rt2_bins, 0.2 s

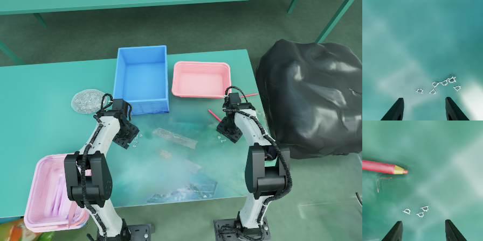R 378 -224 44, 3 1 -100, -67 -74 -3, 50. L 383 214 42, 3 -2 -100, 83 -55 3, 51. Camera 47 -16 899, 44 -1 -90, -6 -100 -2

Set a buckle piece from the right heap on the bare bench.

0 128 128 128 129 128 128 119 127 128 128 128 128 128 121
